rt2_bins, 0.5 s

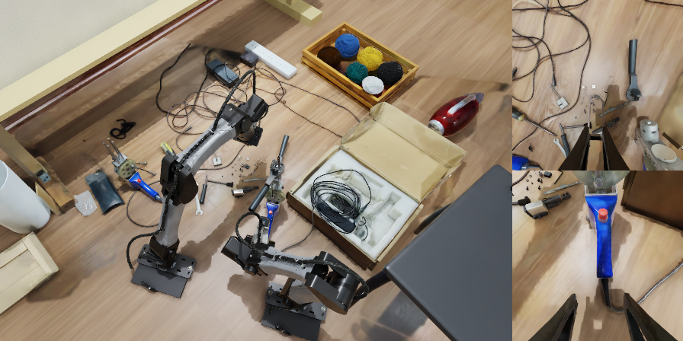R 149 -67 62, 68 5 -74, 4 -100 -3, 54. L 447 68 209, 40 3 -92, -7 -100 -7, 17. Camera -264 -190 1260, 48 16 -86, 29 -96 -1

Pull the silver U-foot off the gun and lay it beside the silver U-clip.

0 129 129 129 129 128 129 105 155 139 77 129 153 119 255
